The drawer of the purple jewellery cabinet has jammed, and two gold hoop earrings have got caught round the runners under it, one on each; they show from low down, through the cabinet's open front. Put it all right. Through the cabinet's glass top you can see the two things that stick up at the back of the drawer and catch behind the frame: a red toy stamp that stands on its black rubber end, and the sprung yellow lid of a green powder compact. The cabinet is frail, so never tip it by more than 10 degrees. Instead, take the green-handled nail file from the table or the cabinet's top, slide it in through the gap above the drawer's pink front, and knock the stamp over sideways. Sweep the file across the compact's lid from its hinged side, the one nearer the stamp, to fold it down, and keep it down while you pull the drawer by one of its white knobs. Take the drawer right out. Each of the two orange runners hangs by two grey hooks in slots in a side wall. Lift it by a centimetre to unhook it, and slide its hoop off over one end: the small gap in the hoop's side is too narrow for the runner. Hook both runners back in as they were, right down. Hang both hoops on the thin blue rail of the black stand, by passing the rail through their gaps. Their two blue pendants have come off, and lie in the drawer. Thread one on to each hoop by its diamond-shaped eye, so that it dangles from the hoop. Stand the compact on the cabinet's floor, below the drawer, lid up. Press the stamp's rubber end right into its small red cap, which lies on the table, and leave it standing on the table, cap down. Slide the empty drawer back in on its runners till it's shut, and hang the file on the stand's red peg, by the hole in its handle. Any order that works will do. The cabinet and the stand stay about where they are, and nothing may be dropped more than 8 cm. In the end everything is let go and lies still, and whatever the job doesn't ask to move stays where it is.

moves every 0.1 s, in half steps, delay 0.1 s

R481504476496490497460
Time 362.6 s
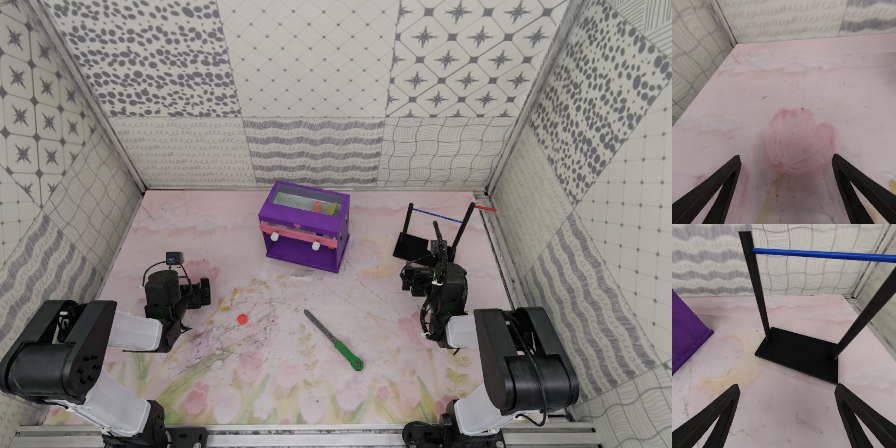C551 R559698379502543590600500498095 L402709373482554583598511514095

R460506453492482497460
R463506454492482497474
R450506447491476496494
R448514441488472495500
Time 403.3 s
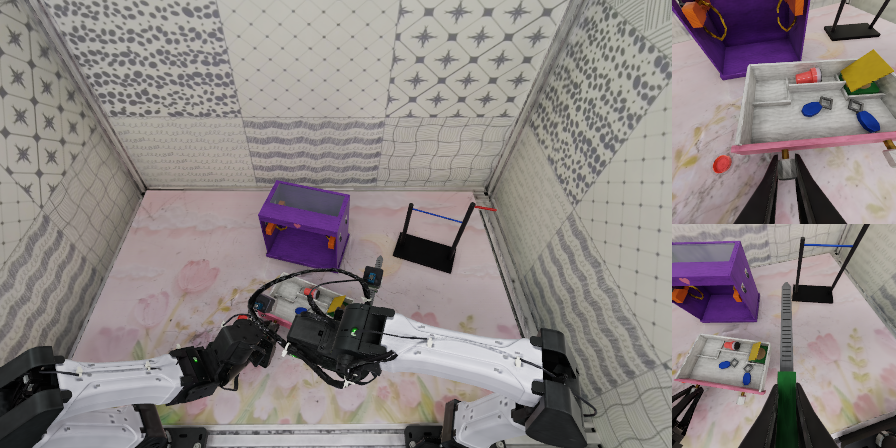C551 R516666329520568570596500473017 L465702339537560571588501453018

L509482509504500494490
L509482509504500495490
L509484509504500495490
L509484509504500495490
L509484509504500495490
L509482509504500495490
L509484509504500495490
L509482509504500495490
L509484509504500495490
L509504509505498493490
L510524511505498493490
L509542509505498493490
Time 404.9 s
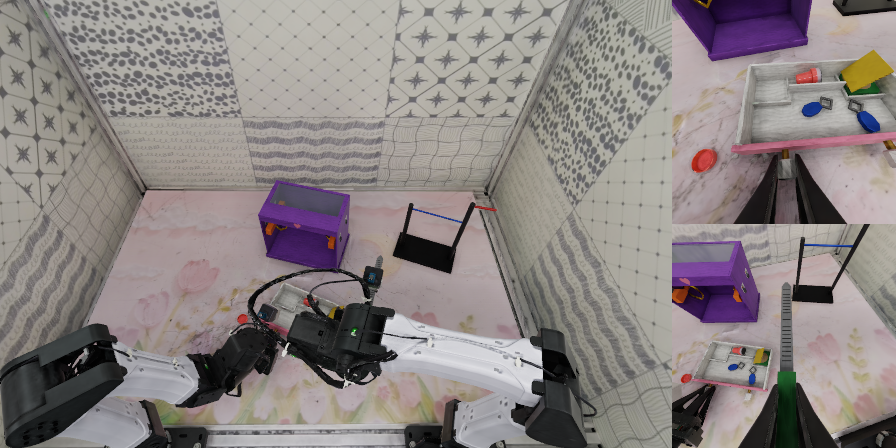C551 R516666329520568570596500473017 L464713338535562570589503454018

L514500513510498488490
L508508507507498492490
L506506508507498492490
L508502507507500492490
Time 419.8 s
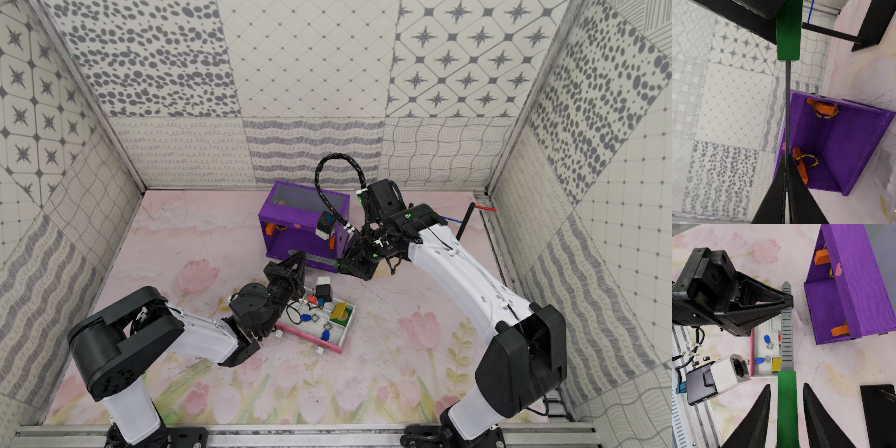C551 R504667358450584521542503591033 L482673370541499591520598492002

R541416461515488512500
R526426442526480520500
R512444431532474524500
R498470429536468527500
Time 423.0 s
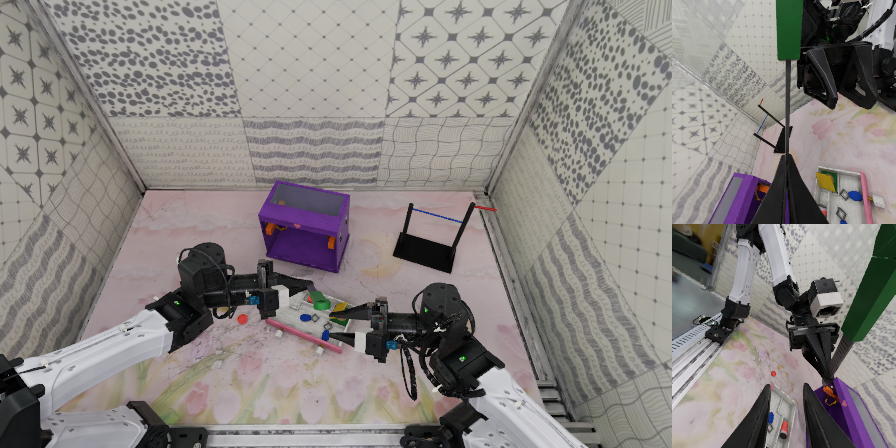C551 R498653318401508510503441581033 L489653337598511514504565424002

R503492510503508501500 L502542472498522487498
R503492510503508501500 L499520480503514487498
R503492510503508501500 L498512483504512489498
R503492510503508501500 L499512485504510491498
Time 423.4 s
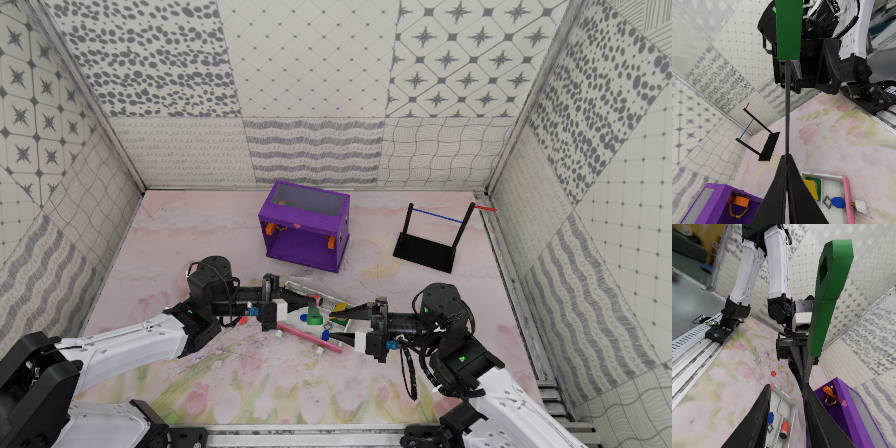C551 R498653318401508510503441581033 L490661333600507504499561421002

R502492508503506501500 L498520487501510493498
R502492504 L496524488500508496498
R501494502 L495520489500506496498
R501494502 L495516491500506496498
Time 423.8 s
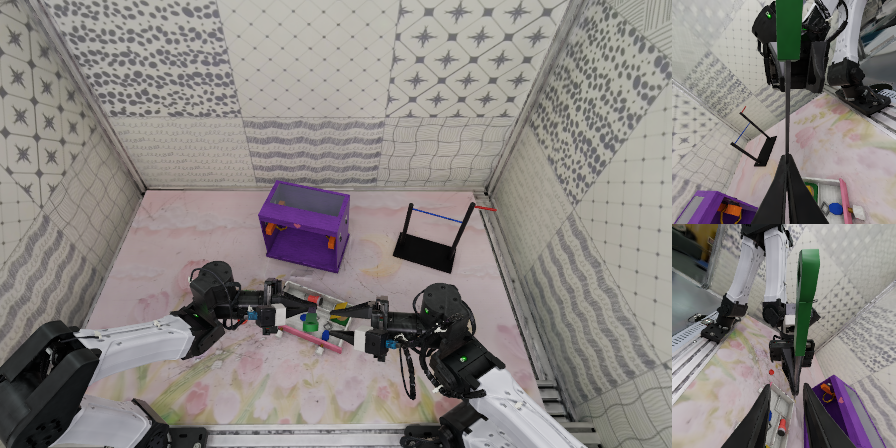C551 R498653319401508512505441580033 L491664332600505499497560420002

R500494500 L495516491
R500494500 L495520491499504498498
R500494500 L494516492
R500494500 L495512494
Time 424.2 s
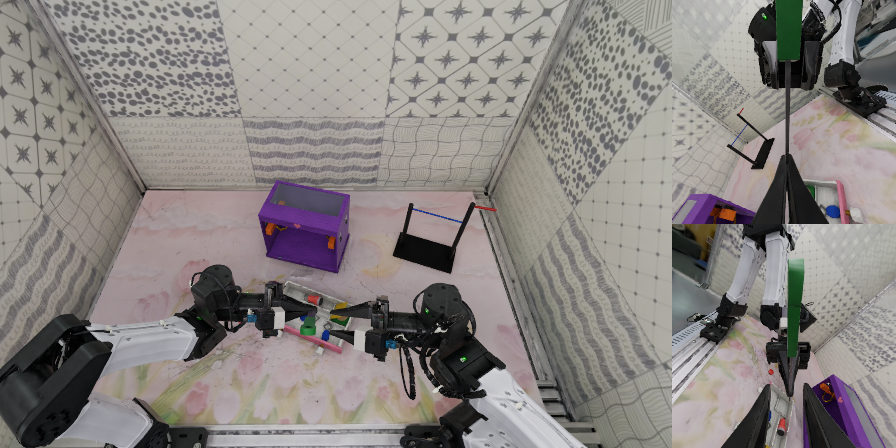C551 R498653319401508513505441580033 L491666331600503497496560420002

R500494500 L495508496
R500494500 L495508496
R500494500 L496510497
R500494500 L496512497
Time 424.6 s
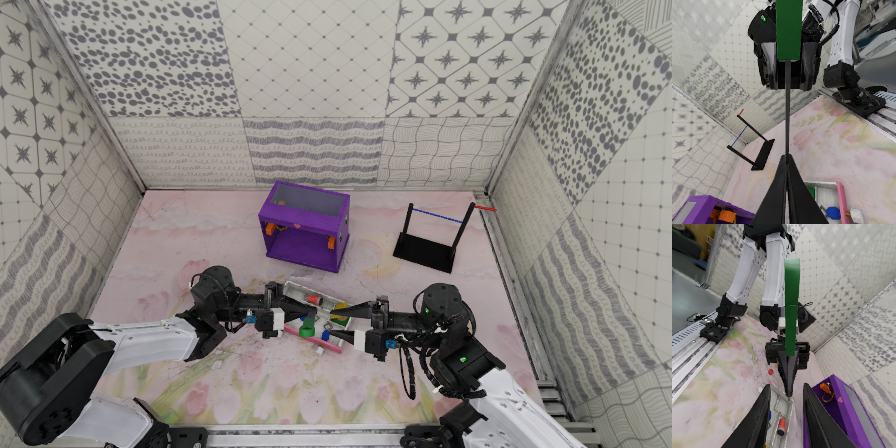C551 R498653319401508513505441580033 L491666331600502497496560420002

R500494500 L496512497
R500494500 L495510496
R500494500 L495510496
R500494500 L495510496
R500494500 L495510496
R500494500 L495510496
R500494500 L495510496
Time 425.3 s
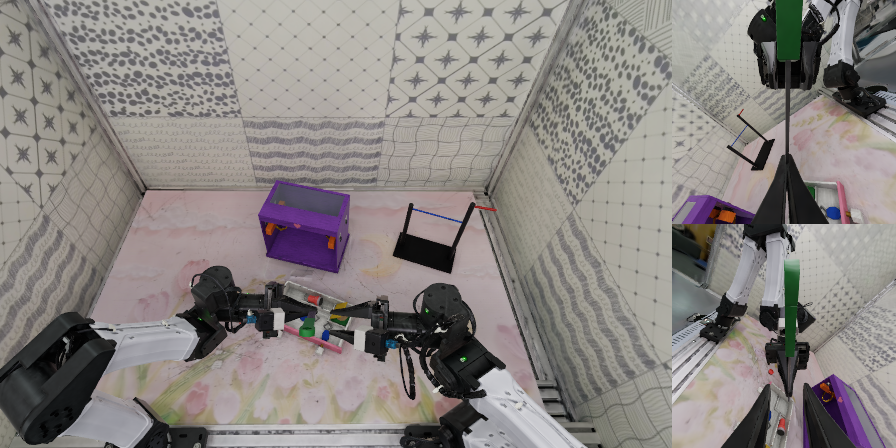C551 R498653319401508513505441580033 L491666331600502497496560420002

R500494500 L496508497
R500494500 L497504499
R500496500
R500496500
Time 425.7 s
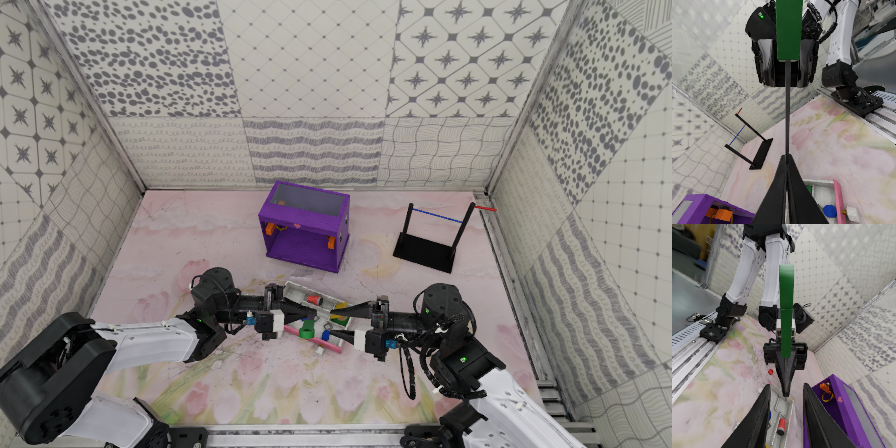C551 R498653319401508513506441580033 L490667330600503496496560420002

R483496502
R470498502500498500500
R463498503
R466498508500498500500
R471494508
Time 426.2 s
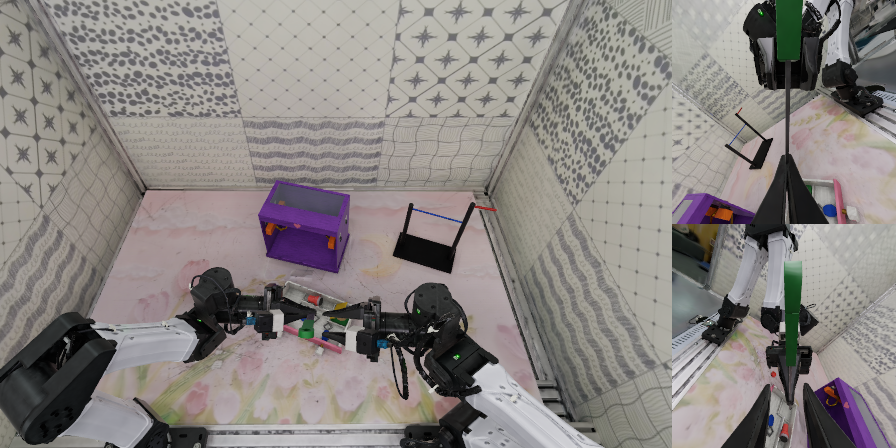C551 R494654318401510511503442582033 L490667330600503497496560420002

R474488506
R476488506
R478488505
R478490505
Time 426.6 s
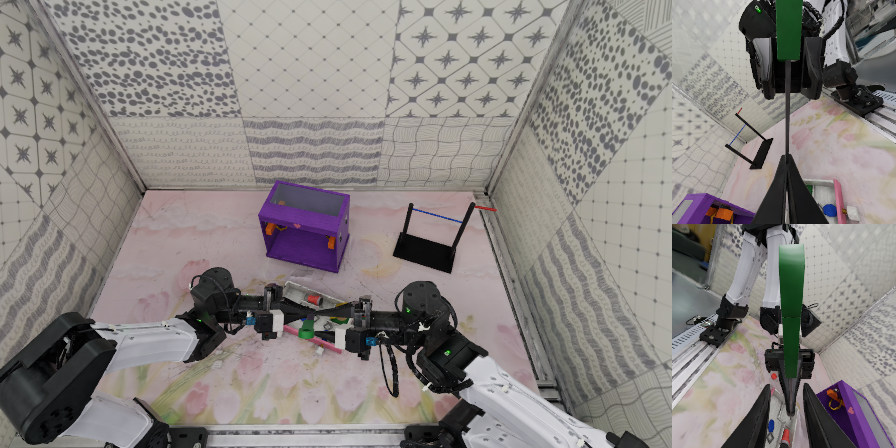C551 R491654319401511511503443582033 L490667330600503497496560420002

R478490505
R482490505
R488488504
R492488502
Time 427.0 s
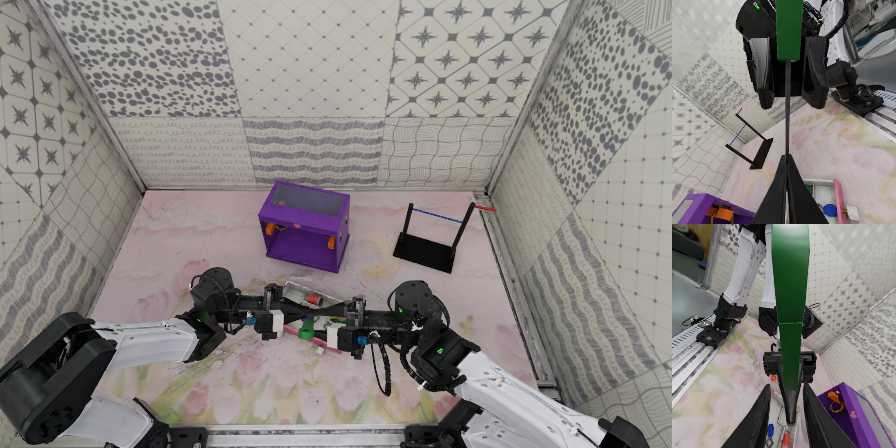C551 R488655320401511511503443582033 L490667330600503497496560420002

R496488500505498504500
R496488500505496504500
R495490498
R496492500
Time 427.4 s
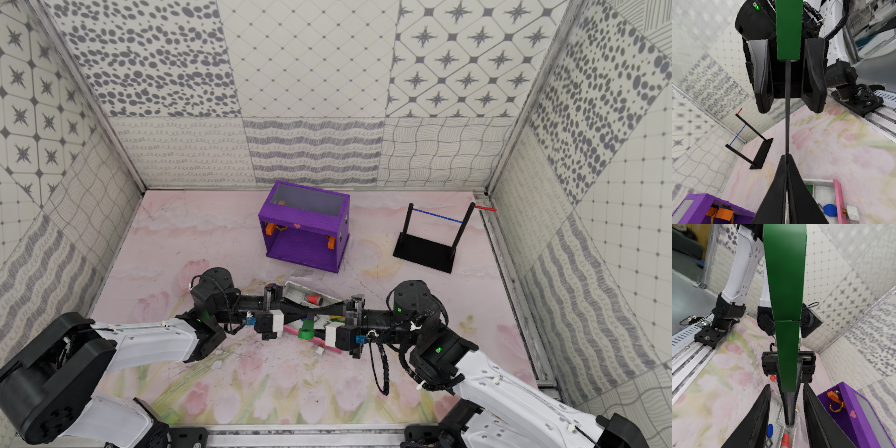C551 R488655320401511512503443582033 L490667330600503497496560420002

R497490499
R497490499
R497492499
R496492497
R496492497
R496492497
R497492499
R497492499
R496492497
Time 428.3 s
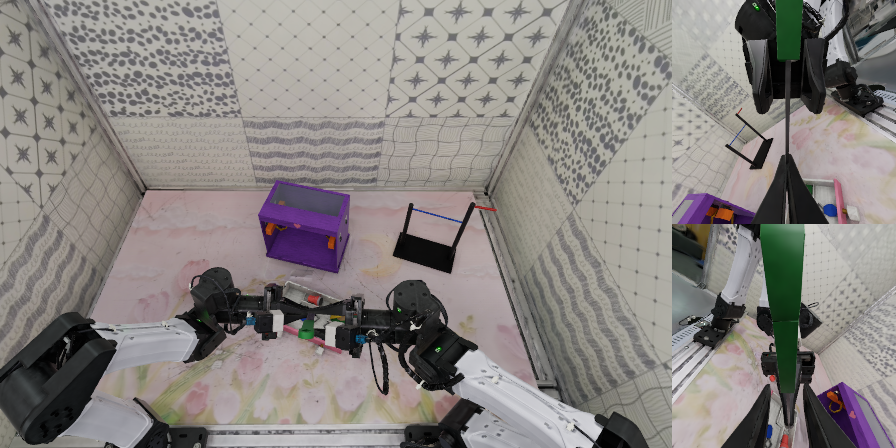C551 R488655320401511512504443582033 L490667330600503497496560420002

R496492497
R496492497
R496494497
R498494496
R499496498
R499496498
R498496496
R497496495
R498496496
R498496496
R498496496
R498496496
R499496498
R498496496
R498496496
R498496496
R498496496
R498496496
R498496496
R498496496
R498496496
R498496496
R498496496
R498496496
R498496496
R498496496
R498496496
R498496496
R498496496
R497496495
R497496495
R498496496
R499496498
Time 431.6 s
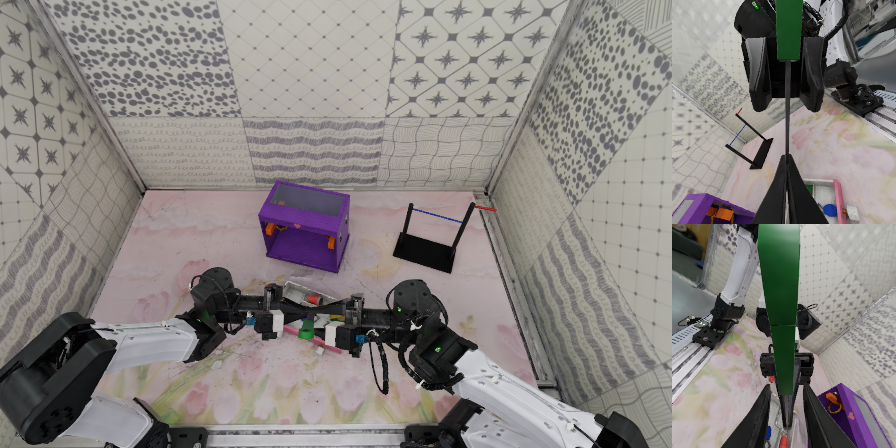C551 R487654320401510511504442581033 L490667330600503497496560420002

R499496498
R496496497
R496496497
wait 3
R499498498500500500466
R500500500500500500466
R500500500500500500487
hold
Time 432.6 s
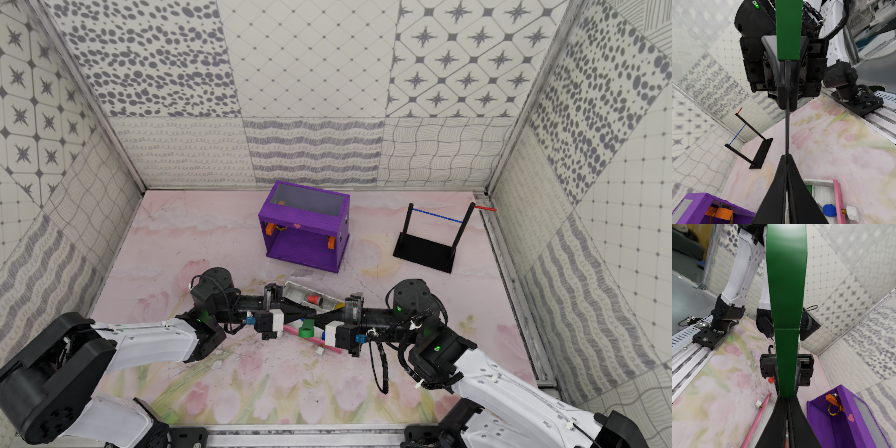C551 R487654320401510511503442581002 L490667330600503497496559420002

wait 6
L500500500502502499522
L500500500502502499522
L500500500500500500516
hold
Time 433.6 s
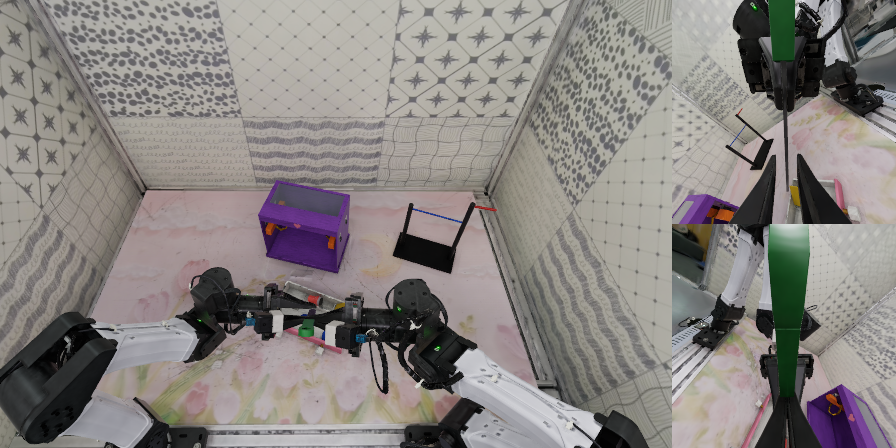C551 R487654320401509511503442582002 L490667330600503496495561421022

hold
hold
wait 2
L471500501
L444500504
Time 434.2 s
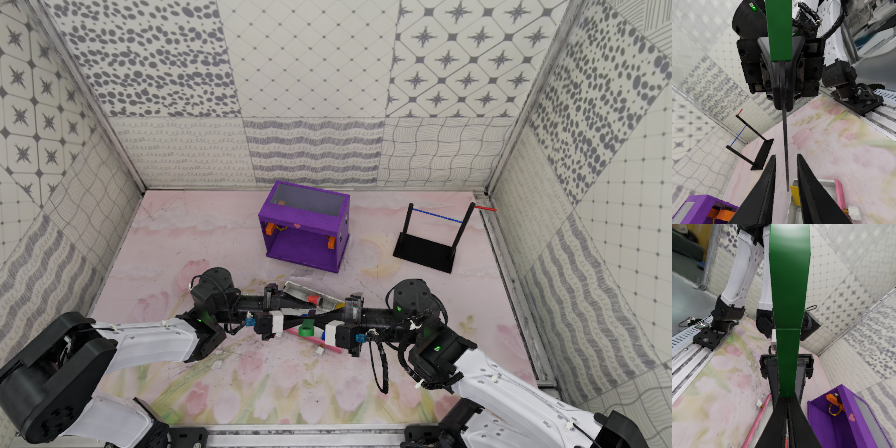C551 R487654320401509511503442582002 L490668330600503496495561421023

L430504504496492505500
L436504499495486507500
R512506528498512501498 L472514494491478513500
R524512555494524501498 L500528500488468517500
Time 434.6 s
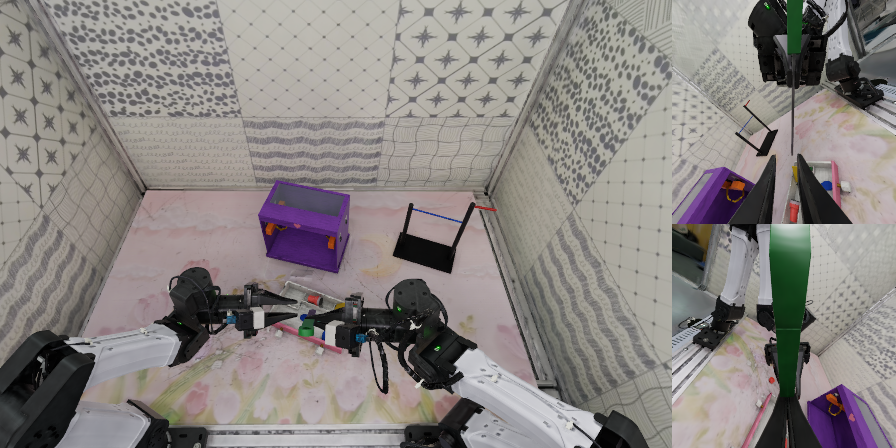C551 R487654320401509511504442582002 L480667332600504504501560420023

R522512552494522501498 L509530509488472515500
R526518561491528500498 L514536515486468516500
R530522568489532501498 L515534521488462517500
R530524568487532502498 L515526517489462514500
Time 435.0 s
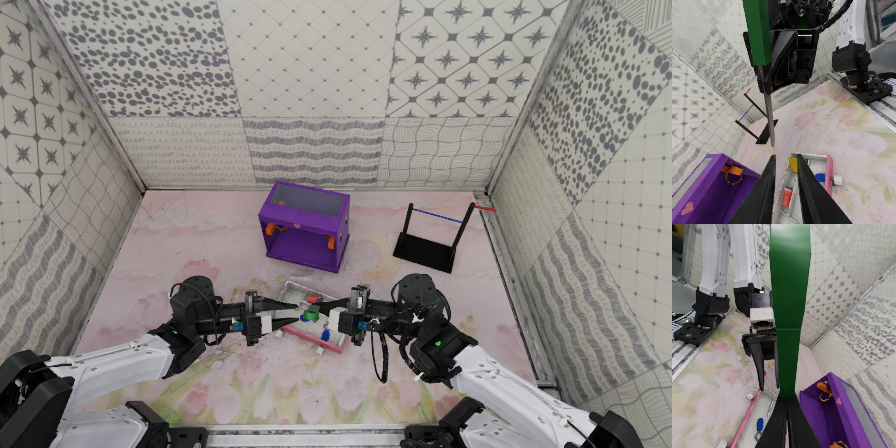C551 R490654328403509521512443581002 L482670332598511515507557418023

R538530575485536501498 L515524517489460514500
R543532575485538501498 L513526525489456514500
R543530568486536503498 L510524524489458514500
R548532568486538503498 L511524526489458514500
